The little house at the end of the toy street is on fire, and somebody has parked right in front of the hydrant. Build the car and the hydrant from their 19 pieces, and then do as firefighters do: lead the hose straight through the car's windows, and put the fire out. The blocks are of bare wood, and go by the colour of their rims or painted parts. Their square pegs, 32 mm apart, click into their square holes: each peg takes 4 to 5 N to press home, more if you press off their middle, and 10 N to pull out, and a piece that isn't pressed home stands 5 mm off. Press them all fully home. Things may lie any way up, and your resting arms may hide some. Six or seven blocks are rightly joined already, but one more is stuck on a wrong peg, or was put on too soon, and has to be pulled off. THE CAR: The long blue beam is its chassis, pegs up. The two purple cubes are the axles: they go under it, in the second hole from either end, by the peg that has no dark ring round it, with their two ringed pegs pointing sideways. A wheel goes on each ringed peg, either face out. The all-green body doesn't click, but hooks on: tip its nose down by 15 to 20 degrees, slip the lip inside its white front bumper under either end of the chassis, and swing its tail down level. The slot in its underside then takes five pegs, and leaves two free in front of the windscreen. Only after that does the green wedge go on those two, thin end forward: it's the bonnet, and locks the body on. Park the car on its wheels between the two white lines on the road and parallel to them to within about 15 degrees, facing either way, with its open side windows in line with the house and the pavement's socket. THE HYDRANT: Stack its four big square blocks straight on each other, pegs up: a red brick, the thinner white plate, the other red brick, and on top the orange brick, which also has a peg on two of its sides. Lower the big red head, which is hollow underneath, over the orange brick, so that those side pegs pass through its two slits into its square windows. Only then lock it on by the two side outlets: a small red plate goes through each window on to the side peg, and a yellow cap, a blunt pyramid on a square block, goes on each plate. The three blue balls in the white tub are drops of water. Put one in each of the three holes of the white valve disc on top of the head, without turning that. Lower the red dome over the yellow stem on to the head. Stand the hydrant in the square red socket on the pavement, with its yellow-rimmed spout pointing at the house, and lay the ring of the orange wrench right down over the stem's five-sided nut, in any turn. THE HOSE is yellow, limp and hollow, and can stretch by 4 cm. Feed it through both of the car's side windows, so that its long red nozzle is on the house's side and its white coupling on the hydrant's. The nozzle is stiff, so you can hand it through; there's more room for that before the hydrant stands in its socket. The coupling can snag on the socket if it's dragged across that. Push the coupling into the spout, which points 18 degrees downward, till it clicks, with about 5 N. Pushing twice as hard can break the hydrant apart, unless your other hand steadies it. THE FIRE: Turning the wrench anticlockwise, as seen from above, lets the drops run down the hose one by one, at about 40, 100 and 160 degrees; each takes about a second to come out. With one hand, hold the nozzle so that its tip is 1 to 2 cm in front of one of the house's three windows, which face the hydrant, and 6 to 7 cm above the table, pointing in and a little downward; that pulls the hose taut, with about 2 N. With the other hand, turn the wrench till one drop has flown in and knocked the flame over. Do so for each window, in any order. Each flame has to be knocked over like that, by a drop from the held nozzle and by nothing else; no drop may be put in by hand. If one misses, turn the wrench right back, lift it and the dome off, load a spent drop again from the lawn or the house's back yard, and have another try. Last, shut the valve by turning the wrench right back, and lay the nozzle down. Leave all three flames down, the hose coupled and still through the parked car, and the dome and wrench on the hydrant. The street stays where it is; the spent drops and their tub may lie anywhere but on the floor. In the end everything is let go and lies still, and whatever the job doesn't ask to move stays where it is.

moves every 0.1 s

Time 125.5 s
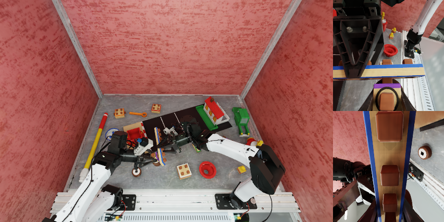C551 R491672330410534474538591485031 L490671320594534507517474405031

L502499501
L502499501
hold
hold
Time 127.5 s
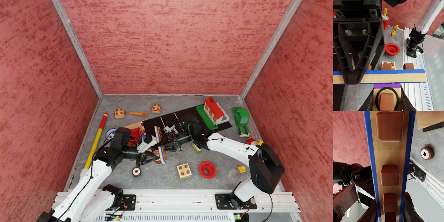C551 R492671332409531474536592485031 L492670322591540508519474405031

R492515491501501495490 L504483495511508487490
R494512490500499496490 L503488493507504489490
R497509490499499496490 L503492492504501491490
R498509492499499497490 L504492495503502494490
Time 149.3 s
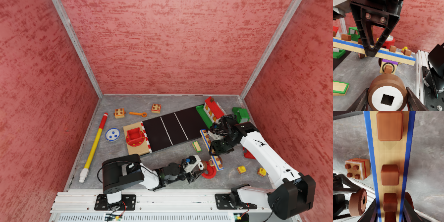C551 R562688332471596501591528530031 L548690317593511534536483408051

L503485502501500493490
L503487501501500493490
L503490500500500495490
L501495500
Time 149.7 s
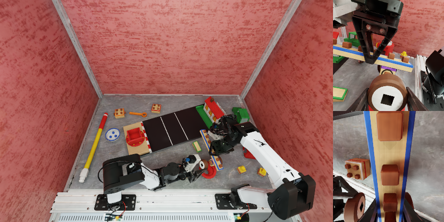C551 R562688332471596501591528530031 L549687318594507534535482408051

L501498500
hold
hold
hold
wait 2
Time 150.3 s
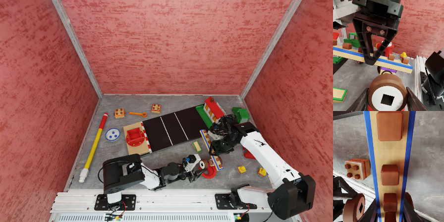C551 R562688332471596501591528530031 L549687318594506534535481408051

hold
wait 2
L501500498
L503500496
L504501498
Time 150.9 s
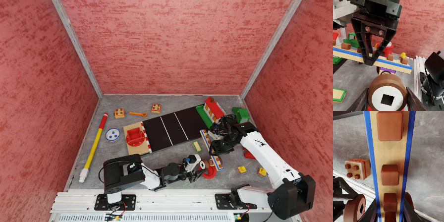C551 R562688332471596501591528530031 L550687317594505534534481408051

L505502501
L505503505
L506503507
L504502505
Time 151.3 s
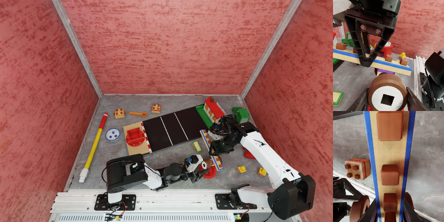C551 R562688332471596501591528530031 L552687317594505534534481408051

L503501505
L502502506
L503502506
L502503505
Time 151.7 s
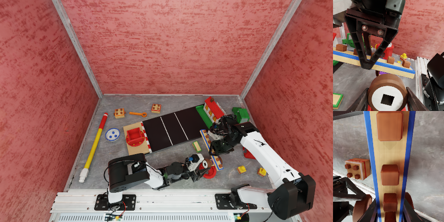C551 R562688332471596501591528530031 L553687319594505534535481408051

L501502503
L500502502
hold
L499501501
L499501501
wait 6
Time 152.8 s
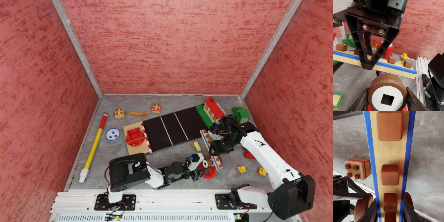C551 R562688332471596501591528530031 L554688319594505534535481408051

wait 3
L495500495
L490498490
L489498490
L490495492
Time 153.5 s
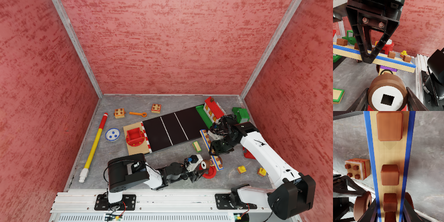C551 R562688332471596501591528530031 L552689318594507534534481408051

L495492497
L497494501
L500496503
L502497503
L504497505
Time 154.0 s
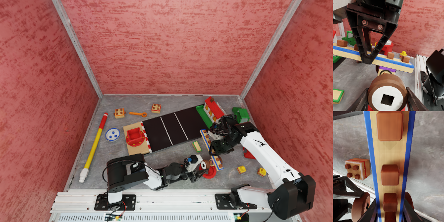C551 R562688332471596501591528530031 L552688318594507534534481408051

L506498506
L506499505
L506501503
L505501502
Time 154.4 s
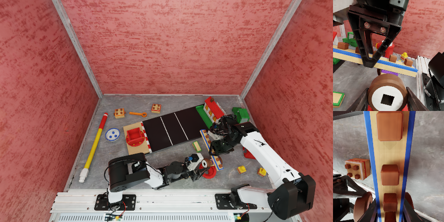C551 R562688332471596501591528530031 L553688319594506534535481408051

L505500502
L504500501
L503500501
L503501501
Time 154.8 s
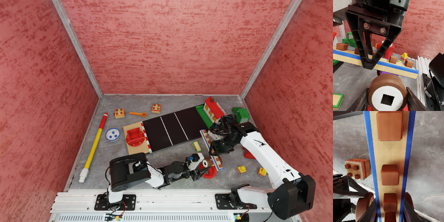C551 R562688332471596501591528530031 L554688320594506534535481408051

L504501501
L504501501
L504500501
L503501501
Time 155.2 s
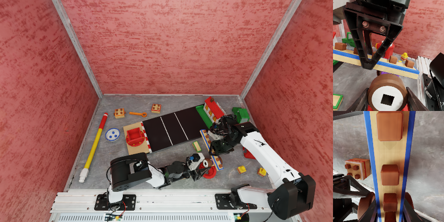C551 R562688332471596501591528530031 L554689320594506534535481408051

L504502501
L504502501
L505501501
L505500501
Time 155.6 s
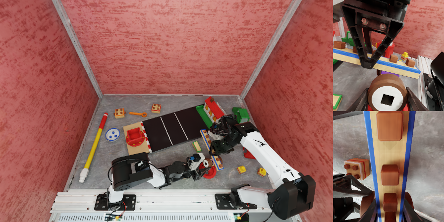C551 R562688332471596501592527530031 L555690320594506534535481408051

L505501501
L505499501
R498499499 L504498501
R498499499 L503498501
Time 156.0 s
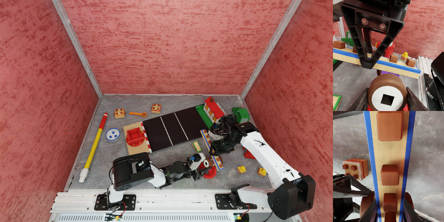C551 R563688332472596502592526530031 L556690320594506534535481408051

R497499499 L503497501
R497499499 L503498501
R497499499 L504498501
R497499499 L504497501
R497499499 L504497501
R497499499 L503498501
R497499499 L503499501
R497499499 L502500501
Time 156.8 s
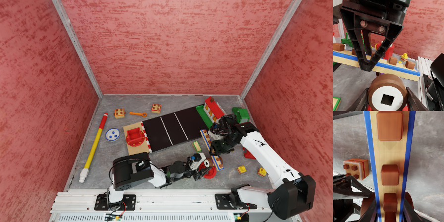C551 R562688332472596501592527530031 L556689320594505534534481408051

L502500501
hold
hold
hold
hold
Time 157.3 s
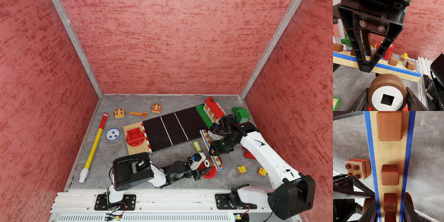C551 R562688332470596501591528530031 L556689320594505534534481408051

hold
hold
hold
hold
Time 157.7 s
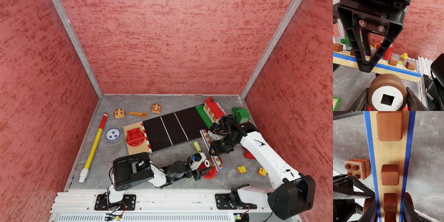C551 R562688332471596501591528530031 L556689320594506534534481408051

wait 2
L502501500501500500490
R499500500 L504502501
R494498498499500503490 L504504500501500501490
R489496496498500506490 L502505500
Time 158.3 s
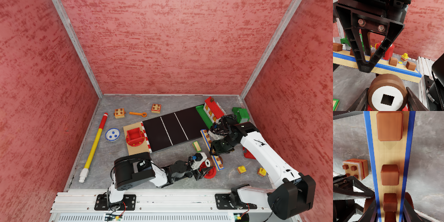C551 R563688333472596502592526530031 L557690321594506534534481408051

R481493493497500510490 L501509499500500503490
R475490491496499513490 L502512499500500504490
R470488489495499515490 L502515499501499501490
R467486488495499517490 L502517499502498498490
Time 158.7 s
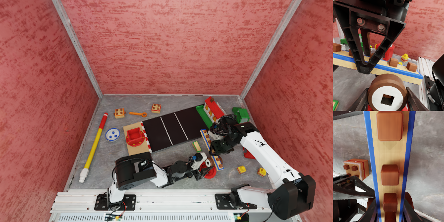C551 R562688333472596502592526529031 L558690321594503534534481408051

R467487488495499517490 L501516499502496500490
R467486487494499517490 L500515499502494503490
R467486487493500518490 L499514499498497513490
R467486487493500518490 L499514499495501520490
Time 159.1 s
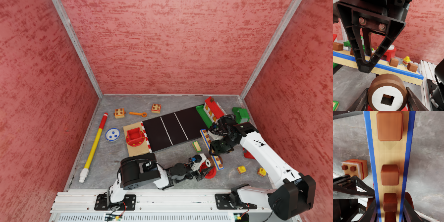C551 R562688333474596503592524530031 L558690321593502538537481409051

R467486487493500519490 L499514499494506519490
R468486487493500519490 L500516498495511513490
R469487488494499518490 L502517498498509505490
R469487487494499518490 L503516497500506500490
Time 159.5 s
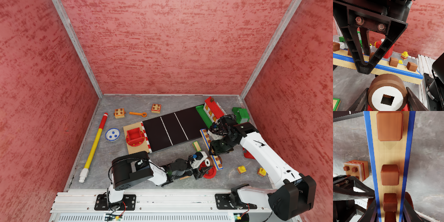C551 R562688333473596503592525529031 L557690322594508532533481407051

R478491490494499514490 L502512496501500500490
R484493491495499511490 L501507496501498501490
R484493492495499511490 L499506497500497503490
R489495494496498508490 L499504498500498502490
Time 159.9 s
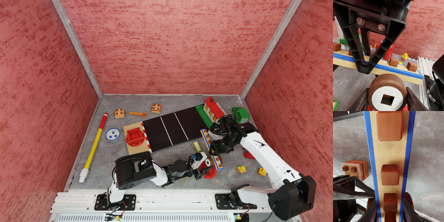C551 R563688333473596503593525529031 L558690321594505533534481408051

R492497496497498506490 L498502499
R495498497498498505490 L498501499501499501490
R498499498498499503490 L498499499
R500501498498499501490 L497498499
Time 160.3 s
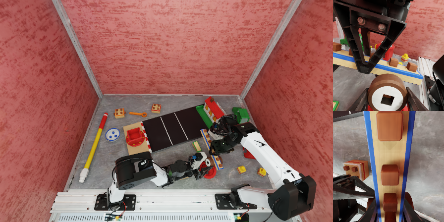C551 R563688333472596503592526529031 L558690321594505534534481408051

R502502499499498500490 L497497499
R502502499 L497497499501499500490
R504503500499498499490 L497496499
R505503500499499498490 L497495498
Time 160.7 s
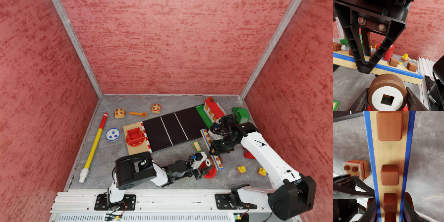C551 R563688333472596503592526529031 L558690322594505534534481408051

R505504500 L497495499
R505504500499499497490 L497495498
R505504500499499497490 L497495498
R505504500499499497490 L497495498
R505504500499499497490 L497495498
R505504500499499497490 L497495498
R505503500499499497490 L497496499
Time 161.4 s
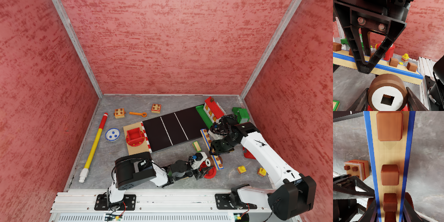C551 R562688333471596503592527530031 L558690321594506534535482408051

R505503500 L497496499
R504503500 L497496499
R504503500 L497496499
R504502500 L497495499
R505502500 L497496500
R504502500 L497496500
R504502500 L497496500
R504502500 L497496499
R504502500 L497496499
R505502500 L497496500
R504502500 L497496500
R504502501 L497496500
R504502501 L497496499
R504502501 L497496499
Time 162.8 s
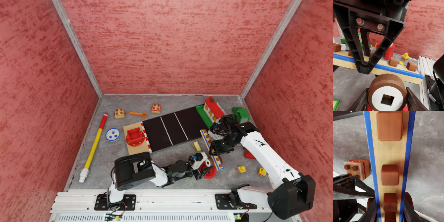C551 R562688333471596502591527530031 L558690321594506534535482408051

R505502501 L497495500
R505502501 L497496500
R505502501 L498495500
R505502501 L498495499
R505502501 L498495499501500498516
R505502501 L498495500501500498516
